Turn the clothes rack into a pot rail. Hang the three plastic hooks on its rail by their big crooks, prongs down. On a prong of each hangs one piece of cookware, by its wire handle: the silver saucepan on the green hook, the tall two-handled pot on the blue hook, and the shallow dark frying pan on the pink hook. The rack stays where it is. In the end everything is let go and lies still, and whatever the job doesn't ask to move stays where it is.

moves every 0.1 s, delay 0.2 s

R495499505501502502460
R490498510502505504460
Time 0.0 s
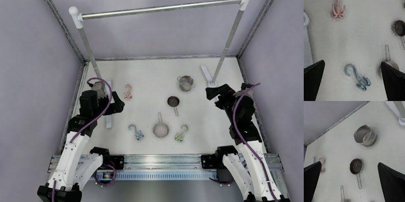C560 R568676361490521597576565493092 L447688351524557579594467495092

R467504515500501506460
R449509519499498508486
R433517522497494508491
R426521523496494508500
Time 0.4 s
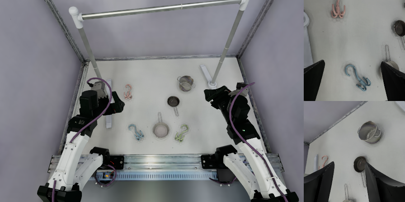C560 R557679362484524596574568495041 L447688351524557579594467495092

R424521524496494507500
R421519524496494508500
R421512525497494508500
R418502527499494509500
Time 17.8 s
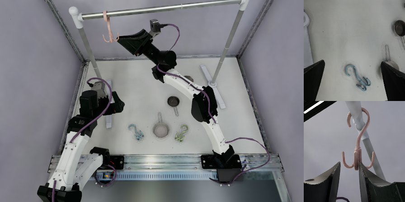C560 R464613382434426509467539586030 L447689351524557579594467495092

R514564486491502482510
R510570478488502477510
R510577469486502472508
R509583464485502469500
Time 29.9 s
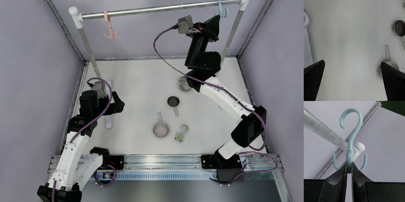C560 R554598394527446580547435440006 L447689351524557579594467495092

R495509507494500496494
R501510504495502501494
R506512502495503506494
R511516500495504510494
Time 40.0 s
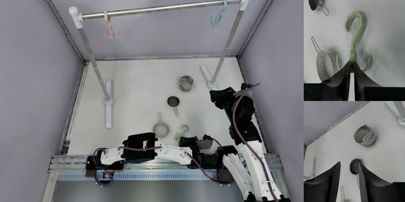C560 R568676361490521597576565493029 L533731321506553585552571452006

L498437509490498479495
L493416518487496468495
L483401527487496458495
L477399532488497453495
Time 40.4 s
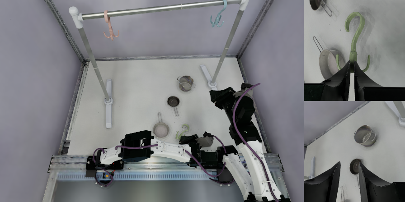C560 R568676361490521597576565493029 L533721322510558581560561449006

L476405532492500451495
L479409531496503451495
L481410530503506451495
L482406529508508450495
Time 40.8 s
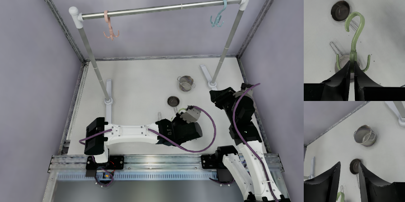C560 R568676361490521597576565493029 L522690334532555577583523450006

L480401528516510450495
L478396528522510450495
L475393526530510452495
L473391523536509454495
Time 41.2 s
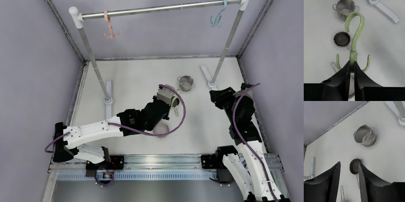C560 R568676361490522597576565493029 L511666345552528580585489449006

L471393519542508458495
L468394515546506462495
L468403514547504469495
L467410512548502474495
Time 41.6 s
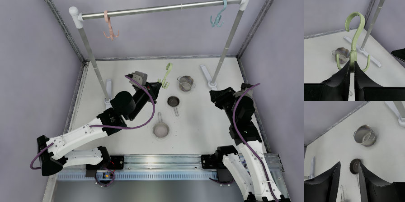C560 R568676361490522597576565493029 L501641357554483582578475443006

L475424514542501482495
L483439517535500488495
L492444513526501493495
L494436508522502494495
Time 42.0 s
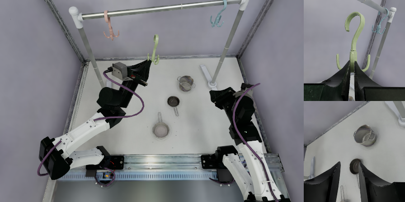C560 R568676361490522597576565493029 L492624369545448573577482439006

L494432501518503494495
L494439500515504495495
L497458505510504497495
L500475511506504499495
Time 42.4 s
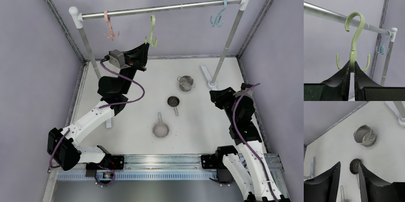C560 R568676361490522597576565493029 L490607375541435564578487438006

L502487513503504500495
L502491512502503500495
L501492505502503500495
L500491500502503499495
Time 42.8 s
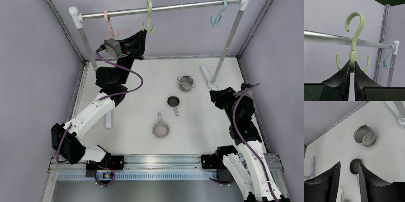C560 R568676361490522597576565493029 L489601381540433562578489438006

L500491495503504499495
L500492493503504499495
L501493493503504499495
L501494493502503499495
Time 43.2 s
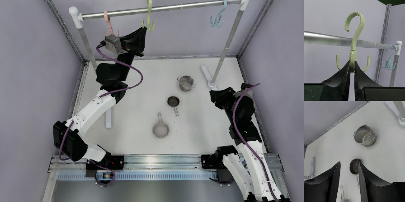C560 R568676361490522597576565493029 L489601383540433562578489438006

L501494493503503499495
L501494493502503499495
L500494494502502499495
L499494495
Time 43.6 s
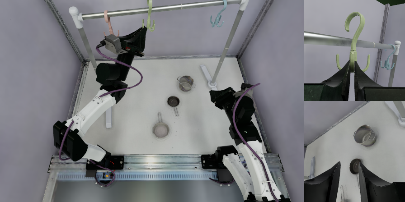C560 R568676361490522597576565493029 L489601383541433562577489437006

L498494496
L498495496
L498496497
L498497498
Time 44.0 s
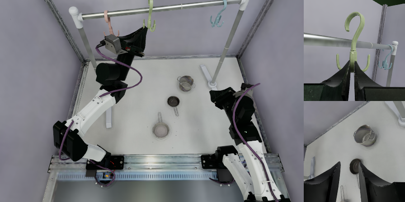C560 R568676361490522597576565493029 L490600382542432560576489436006

L498498498
L499498499
L499498499
L499498499
L499499499
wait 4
L495500503498498497495
L491501507495497495495
L487502510492496491495
L485504513489497487495
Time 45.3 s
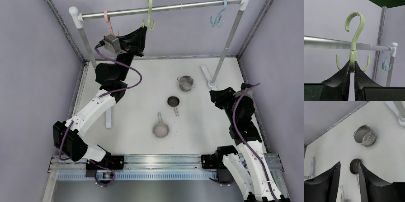C560 R568676361490522597576565493029 L489599382540431561576488436006

L485506514488497486495
L487509515487498487495
L493511513489498493495
L499513511491499498495
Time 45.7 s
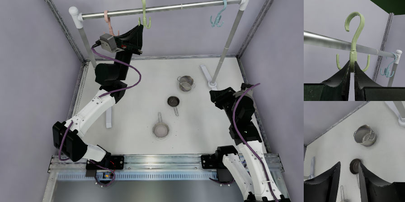C560 R568676361490522597576565493029 L485599384529432567576474440006

L505515509493500504495
L509517508495501508495
L513519507496501511495
L515520506496501514495
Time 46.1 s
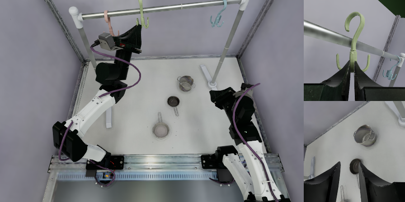C560 R568676361490522597576565493029 L484601386528435571576469443006

L517521505498501517495
L519522503499501520495
L518521503500502519495
L517519502501502518495
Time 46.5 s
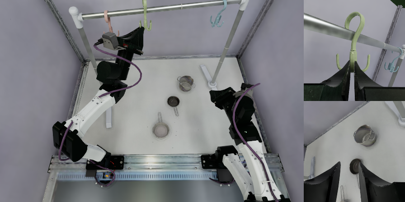C560 R568676361490522597576565493029 L487605387534440572578476442006

L513515501501501513495
L509511501500501510495
L506509502500500507495
L504508502500500505495
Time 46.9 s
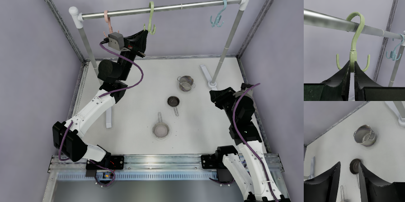C560 R568676361490522597576565493029 L490607387542443571579485441006

L504506502500500504495
L504506501500500504495
L504506502499500503495
L503505502
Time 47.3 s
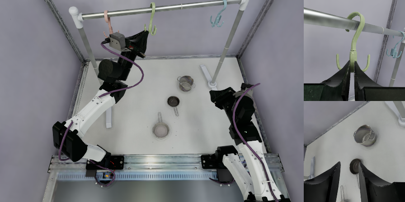C560 R568676361490522597576565493029 L490608387543444571580487441006

L501504502
L501503502
L501502501
hold
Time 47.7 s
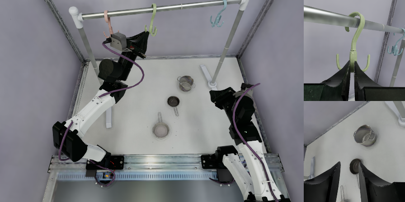C560 R568676361490522597576565493029 L491609387544446571580488441006

hold
L500501501500500500525
L500501501500500500525
L500501501500500500522
hold
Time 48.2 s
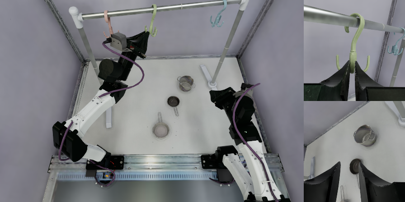C560 R568676361490522597576565493029 L491609387544446571580488441029

hold
hold
hold
hold
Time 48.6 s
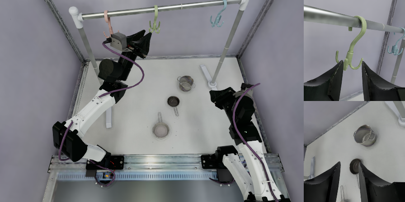C560 R568676361490522597576565493029 L491609387544446571580488441030

hold
hold
hold
hold
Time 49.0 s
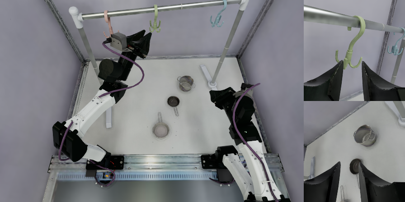C560 R568676361490522597576565493029 L491609387544446571580488441030

hold
R511500500500505500500 L497504496
R522500501500509500500 L494507491501500500500
R535500502500514500500 L492522485500499505500
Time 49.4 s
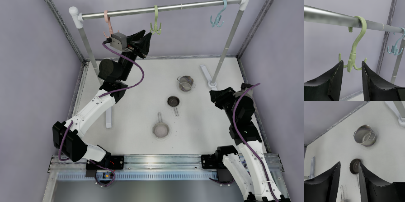C560 R568676361490522597576565493029 L491609387545446571580488441030

R543500502500517500500 L489532479499499510500
R535500501500514500500 L492542480498497520500
R524500500500510500500 L497550485498497529500
R511500499500505500500 L508564497496498540491
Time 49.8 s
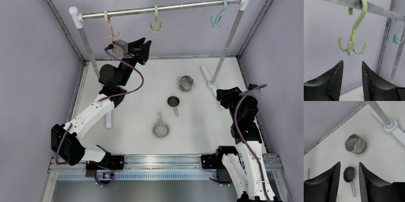C560 R580676362507522597574565480029 L489619383548451573581493442030

R506500499 L518580507493499550491
R504500499 L525590511493503556494
R503500499 L527595510493506560500
R503500499 L527592506495512560500
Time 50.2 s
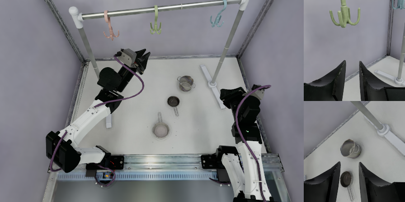C560 R581676362509522597573565479029 L491635383561475575579522443022

R503500499 L526589500497518559500
R503500499 L522586493498524556500
R503500499 L519586488498529554500
R502500499 L518586482497535550500
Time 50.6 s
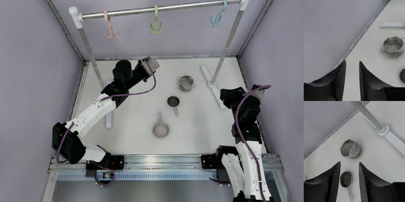C560 R582676362509522597573565479029 L499661387572518567549555432022

L517584477496540547500
L515581472494544542500
L513579467492548538500
L514574467491548531500
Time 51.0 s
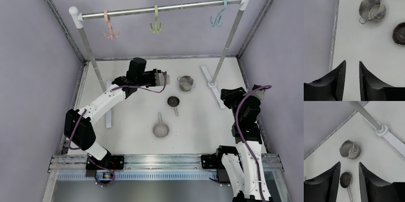C560 R582676362510522597573565478029 L505686385572556541497562422022

L514570467489548525500
L515565471489541518500
L515562474489535512500
L511553476490526508500
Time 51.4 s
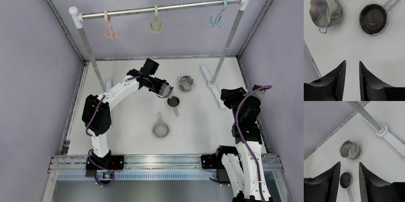C560 R582676362511522597573565478029 L510708382563577507449548429022

L509544478491518505500
L506527481493511502500
L504514484495507500500
L503505486495505500500
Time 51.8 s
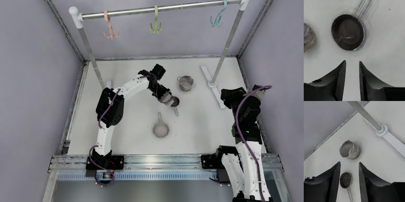C560 R582676362511522597573565478029 L513725379556582489432538437022

L502503487495503500500
L501504487495503500500
L501503487495502500500
L501504487495502500500
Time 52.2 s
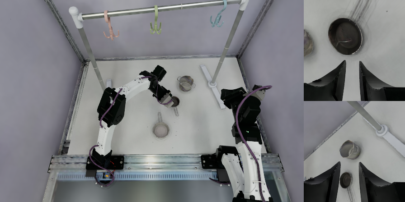C560 R582676362511521597573565478029 L513725378556582489431539439022

L501504487495502500500
L500504488495502501500
L499504490496501501500
L497504493496501501500
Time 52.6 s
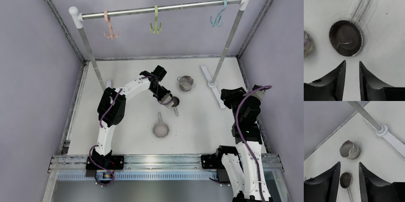C560 R582676362511521597573565478029 L514725377557581487431539439022

L498504496
L498503498
L498502500
hold
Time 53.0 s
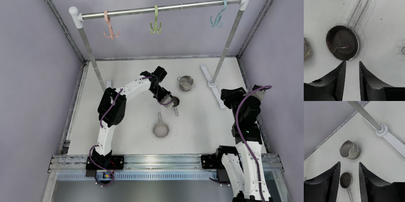C560 R582676362511521597573565478029 L514726375556581483430536439022

hold
L499499502
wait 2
L504504503502499499500
L509509504503499497500
L511518503502499497500
L513525501502499498500
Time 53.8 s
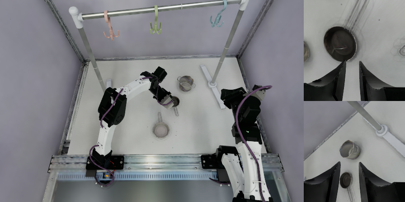C560 R582676362511521597573565478029 L514727375556581483430536439022

L515526500
L516526499500499499500
L514517501
L511510503
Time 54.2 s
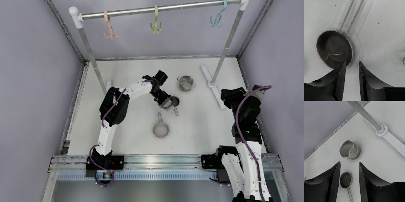C560 R582676362511521597573565478029 L516735374556581482429536439022

L507503504
L506500503
L505500501
L504501500
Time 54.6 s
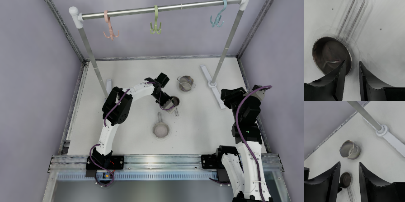C560 R582676362511521597573565478029 L518738374556581483429537440022

L504501500
L504500500
L504500501
L503500501
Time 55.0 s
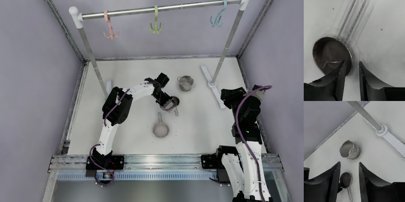C560 R582676362511521597573565478029 L518738374557581483430537439022

hold
hold
hold
hold
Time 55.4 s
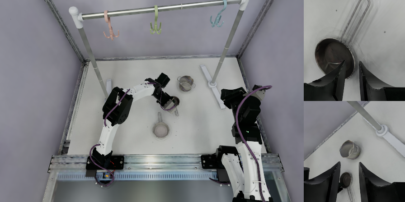C560 R582676362511521597573565478029 L519738375558580484431537438022

L499500500500500501479
L499501500500500501479
L499500500500500501487
L499500500500500501495
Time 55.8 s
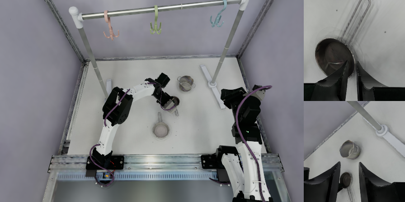C560 R582676362511521597573565478029 L519738375558580484431537438006

L499500500500500501495
L499500500500500501495
L500494503500496501495
L501487506500493501495
L503479510501482500495
L504471515503473499495
L502472510503462500495
